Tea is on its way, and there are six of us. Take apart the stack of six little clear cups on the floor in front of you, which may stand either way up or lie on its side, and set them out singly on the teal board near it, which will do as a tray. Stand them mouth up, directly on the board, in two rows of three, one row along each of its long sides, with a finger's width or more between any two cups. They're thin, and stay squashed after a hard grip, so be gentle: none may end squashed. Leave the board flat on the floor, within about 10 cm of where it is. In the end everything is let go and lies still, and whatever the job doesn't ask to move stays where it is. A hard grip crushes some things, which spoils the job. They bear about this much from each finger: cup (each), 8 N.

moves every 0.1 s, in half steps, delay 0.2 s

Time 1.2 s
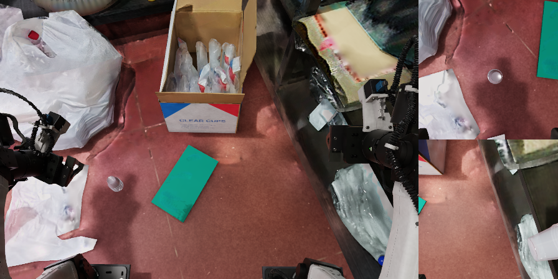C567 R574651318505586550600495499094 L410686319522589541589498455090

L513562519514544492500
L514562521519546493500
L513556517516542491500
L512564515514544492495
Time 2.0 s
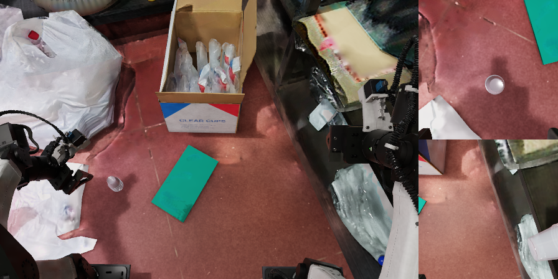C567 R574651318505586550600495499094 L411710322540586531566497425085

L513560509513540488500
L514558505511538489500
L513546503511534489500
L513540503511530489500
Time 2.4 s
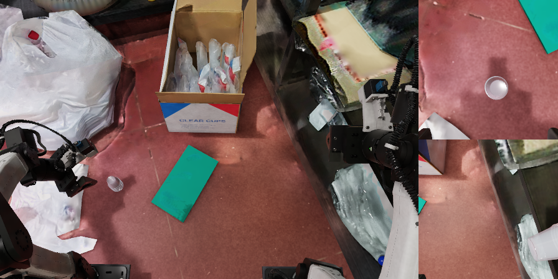C567 R574651318505586550600495499094 L411722323546585526551498414085

L513532503511526489500
L512518505509520489500
L511514503509516489500
L511510503507514488500
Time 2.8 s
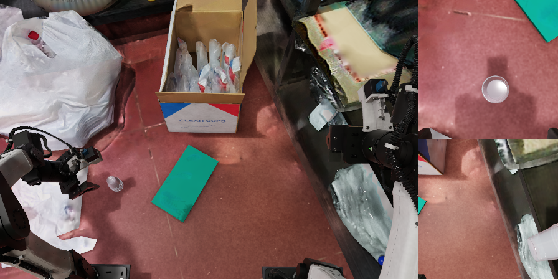C567 R574651318505586550600495499094 L412729323550584522540500408085

L509510504505512488500
L509510504505512488500
L510508506505510488500
L508506508505510488500
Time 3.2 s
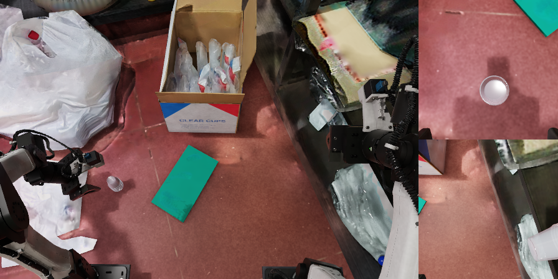C567 R574651318505586550600495499094 L412732322552583519534501406085

L506502509505508488500
L507496511505506488500
L507490511505504488500
L506488509503502489500
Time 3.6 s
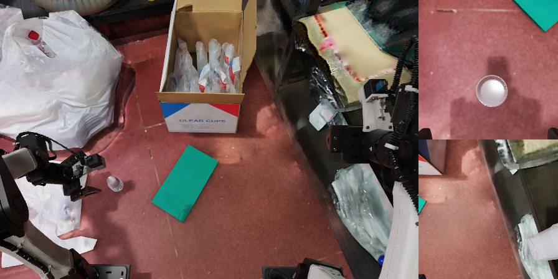C567 R574651318505586550600495499094 L412735322552583518530501405085

L508490508503500489500
L508490506503500487500
L509492502501500489500
L506492500500500492500
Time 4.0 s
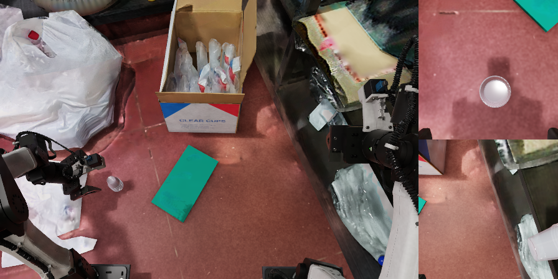C567 R574651318505586550600495499094 L412734323554582519530503405085

L509494494496500495500
L506496492495500497500
L506500490495500497500
L504500493
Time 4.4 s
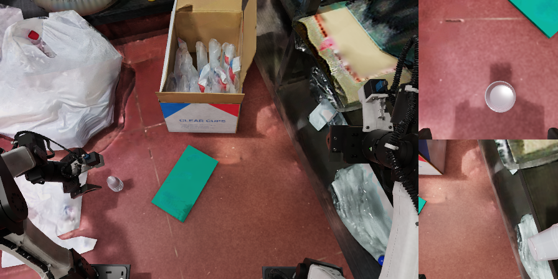C567 R574651318505586550600495499094 L413733324556580520530503405085

L503500495
hold
hold
hold
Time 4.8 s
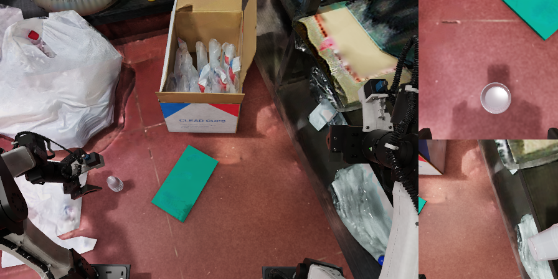C567 R574651318505586550600495499094 L413733323557580519530502405085

hold
L505516496501500496500
L509532495503500489500
L517558495507500479500
L523576500512500474500
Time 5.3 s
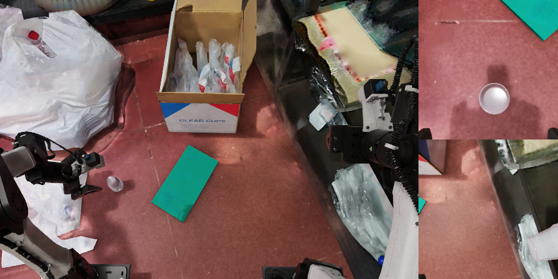C567 R574651318505586550600495499094 L414734323558579518530500405085

L529584507517500472500
L528578513522500473500
L519552518522500482500
L514540521523498485500
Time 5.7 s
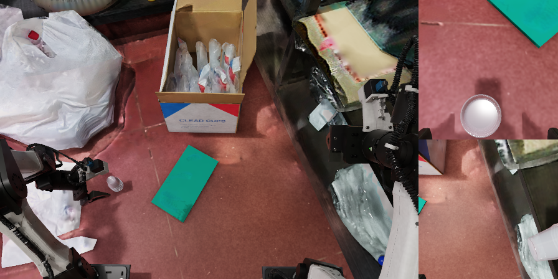C567 R574651318505586550600495499094 L418746321569571517530494405085

L509532525522498488500
L508534523520498488500
L505532519516498489500
L501522520517498493500
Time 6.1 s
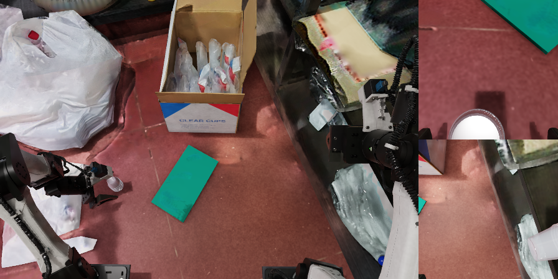C567 R574651318505586550600495499094 L422754321576562521530495405085

L499516521516500498500
L498516517513500501500
L500518516511500501500
L504520514509500502500
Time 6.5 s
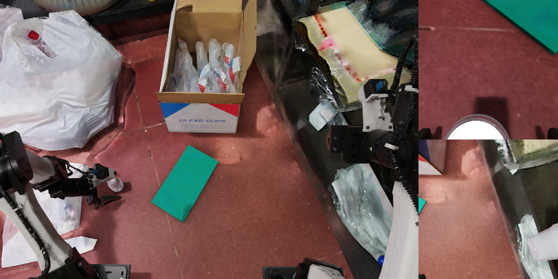C567 R574651318505586550600495499094 L422758323578558523530497405085

L505520511509500502500
L503516512509498502500
L501512512507498502483
L503506510506498500483
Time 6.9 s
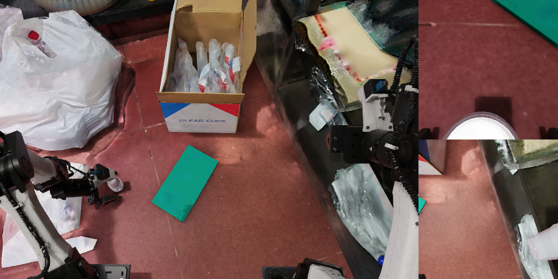C567 R574651318505586550600495499094 L422760323578558524530498405085

L504504507504498501491
L504504505
L504504505
L504504501
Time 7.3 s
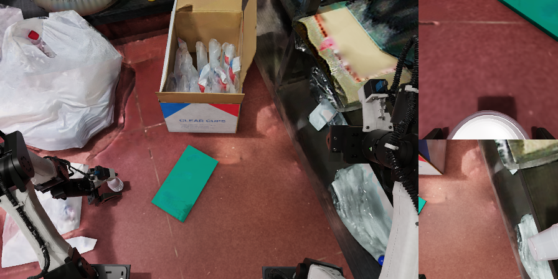C567 R574651318505586550600495499094 L422760324577558525531501405069

L506504498499500498483
L507502494499500498483
L505502495498500499491
L503500495
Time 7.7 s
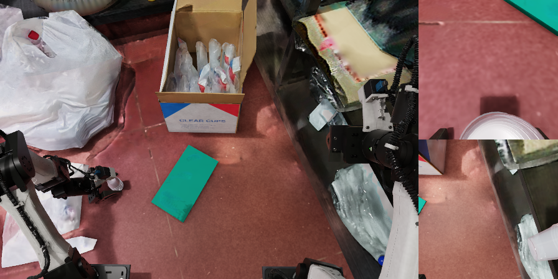C567 R574651318505586550600495499094 L422761325577558526531502405056

hold
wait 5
L499500498500500500495
L499500498500500500495
L500500500500500500495
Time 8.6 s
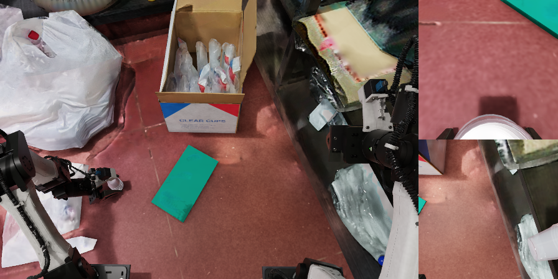C567 R574651318505586550600495499094 L423761325577558526531501405050

L500500500500500500495
L500498500500500500495
L500498500500500500495
L500500500500500500495
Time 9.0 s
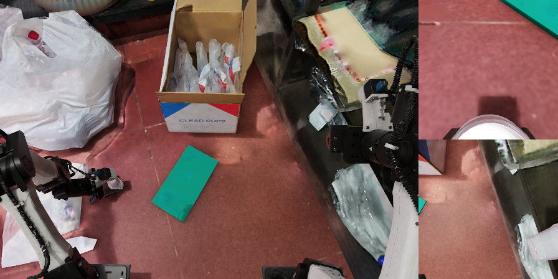C567 R574651318505586550600495499094 L423761324577558526531501405042

L500500500500500500495
L500500500500500500495
L498500501500500500495
L498500501500500500495
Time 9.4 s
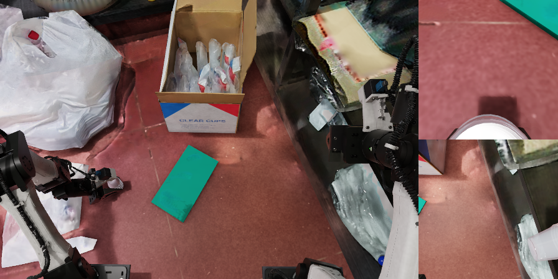C567 R574651318505586550600495499094 L423761324577558526531501405039

L498500501500500500509
hold
hold
hold
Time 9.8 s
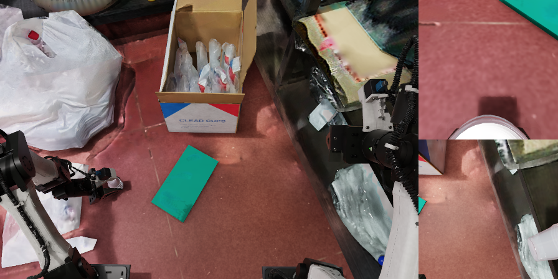C567 R574651318505586550600495499094 L423761324577558526531501405038

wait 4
L501496502498502509500
L502494501494502516500
L502492501490500532500
L501488504488500547500
L492488517490500556500
L483492528492498562500
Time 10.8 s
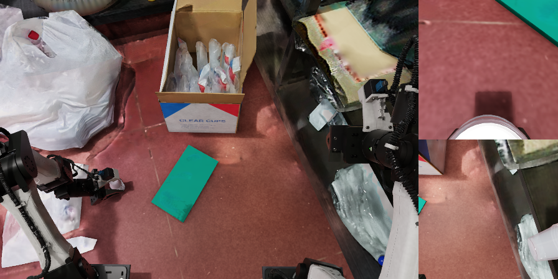C567 R574651318505586550600495499094 L425761322575563521530497405038

L479498529493496564500
L481500520491494565500
L481498520491492565500
L477496523491492567500
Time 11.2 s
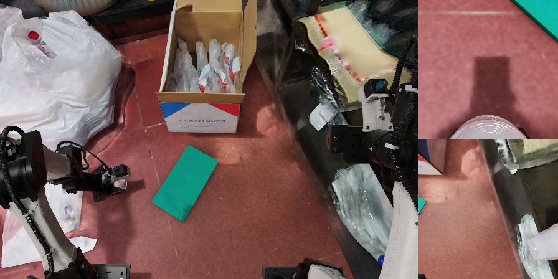C567 R574651318505586550600495499094 L427759322558581513526497404038

L475494523493492566500
L475492521491492567500
L475490523491490567500
L476488525491490567500
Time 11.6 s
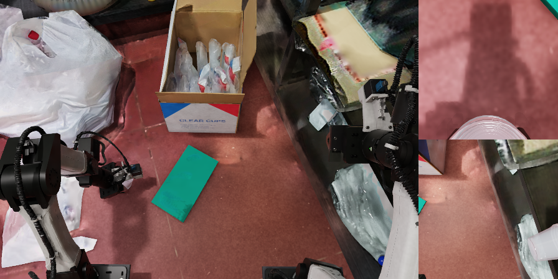C567 R574651318505586550600495499094 L428760322530595504525496403038

L475488521491490567500
L474490519491492567500
L473494514489492567500
L472502503487492568500
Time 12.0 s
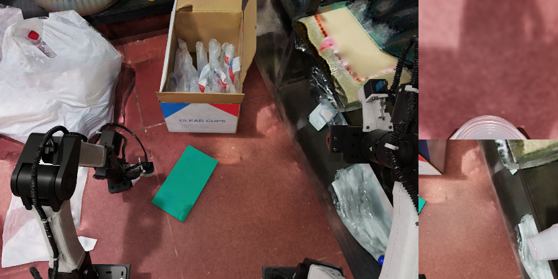C567 R574651318505586550600495499094 L430759326504600499525498403038

L472502497485492568500
L472498497485492568500
L471494500490494561500
L470490498492496554500
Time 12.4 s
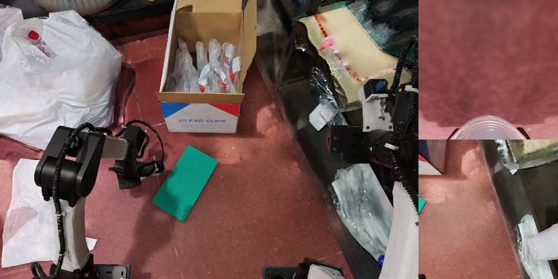C567 R574651318505586550600495499094 L431761326478597491526497404038

L468486496494496539500
L470486498498498530500
L473486501501498520500
L478488504503500518500
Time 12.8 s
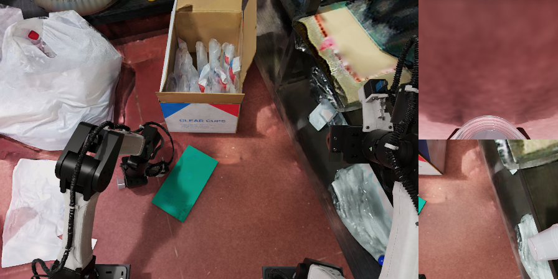C567 R574651318505586550600495499094 L430761326464592486528497404038

L481490505504502515500
L481490507504502514500
L485492506503502512500
L491494505502502508500
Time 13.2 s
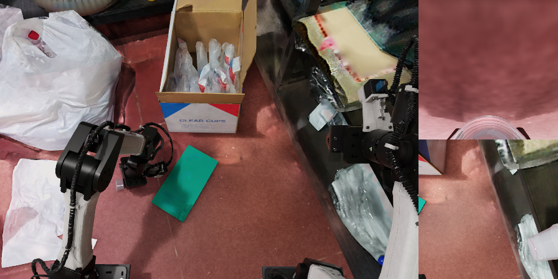C567 R574651318505586550600495499094 L428760325460590486529498404038

L495496505
L499498504
hold
hold
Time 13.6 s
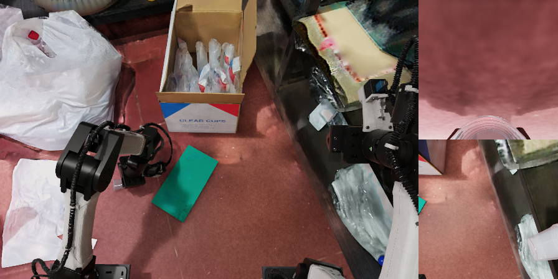C567 R574651318505586550600495499094 L427759326456589487529500404038

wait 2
L518502504
L534500509
L554500516
L564500516
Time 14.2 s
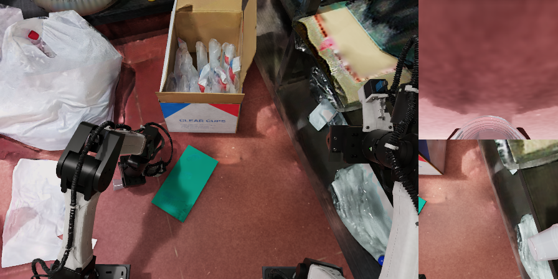C567 R574651318505586550600495499094 L429759327456589488528501404038

L545502504
L536502494494494500500
L528502490493492498500
L523504492493494498524
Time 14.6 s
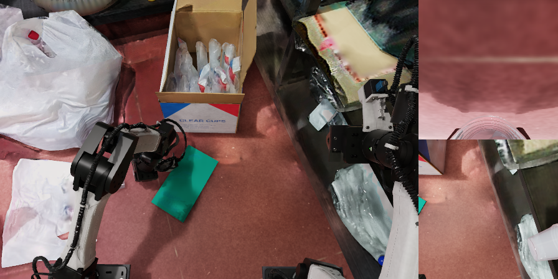C567 R574651318505586550600495499094 L437759331455589491525503403038

L516504491495496495524
L507504488495496495514
L503504489495496497500
L503504489495496495500
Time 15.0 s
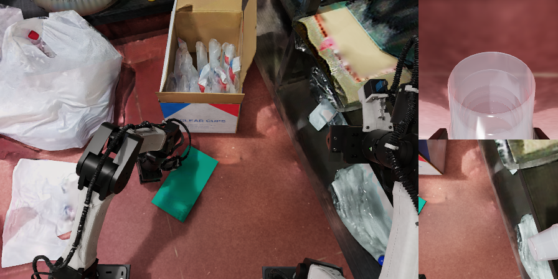C567 R574651318505586550600495499094 L439759332454588490526503404062

L504506491495496495500
L507504494501496481522
L510500497506498469522
L513496501513498457512
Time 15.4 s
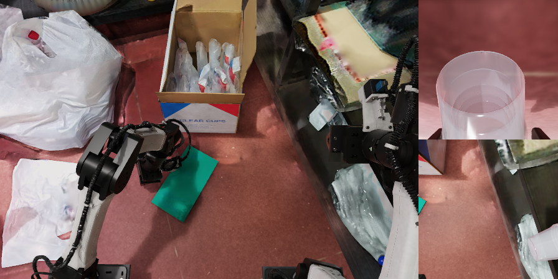C567 R574651318505586550600495499094 L440759331455589488527500404072

L518484522523500448500
L529476546532500442500
L536478555536504441500
L536482550536506441500
